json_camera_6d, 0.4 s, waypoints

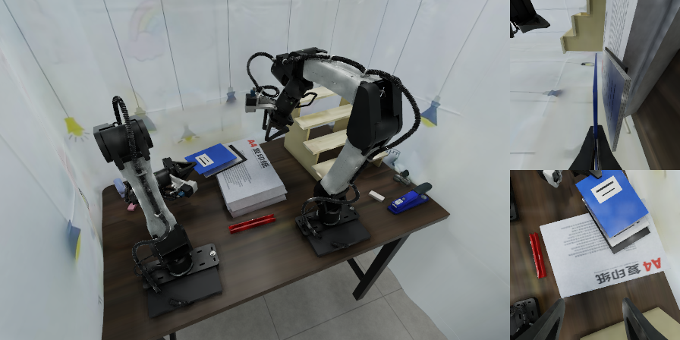R 37 -119 793, -48 67 56, -9 -68 73, 60. L -212 -17 865, 78 -40 48, -2 76 66, 3. Camera 678, -1 -73 -68
{"right": {"position": [0.037, -0.119, 0.793], "rotation": [-0.873, -0.300, -0.385, -0.090, -0.677, 0.731], "gripper": 0.060}, "left": {"position": [-0.212, -0.017, 0.865], "rotation": [0.626, 0.518, -0.582, -0.016, 0.755, 0.655], "gripper": 0.003}}

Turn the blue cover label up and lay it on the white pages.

{"right": {"position": [0.037, -0.120, 0.793], "rotation": [-0.874, -0.298, -0.385, -0.089, -0.679, 0.729], "gripper": 0.060}, "left": {"position": [-0.212, 0.000, 0.877], "rotation": [0.623, 0.523, -0.582, -0.013, 0.751, 0.661], "gripper": 0.000}}
